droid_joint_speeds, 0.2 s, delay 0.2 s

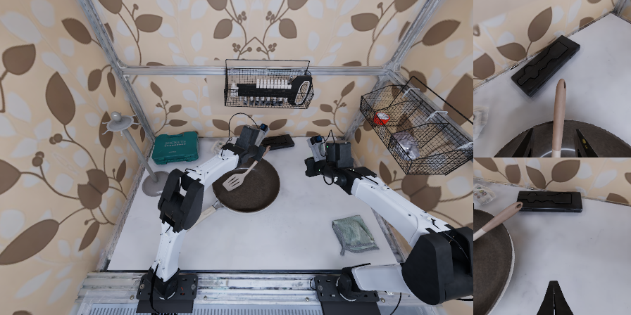R joints 10 83 60 -17 -4 -4, 415 -220 200, 74 20 -64, 27 -96 0, 0. L joints -34 124 104 -17 0 4, 512 -31 180, 66 -44 -61, -59 -81 -6, 39. Camera -54 64 800, 63 1 -77, 1 -100 -1

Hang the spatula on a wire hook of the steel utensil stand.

[0.00, 0.00, 0.00, 0.00, 0.00, 0.00, 1.00, 0.03, 0.50, 0.60, -0.35, 0.29, 0.05, 0.52]
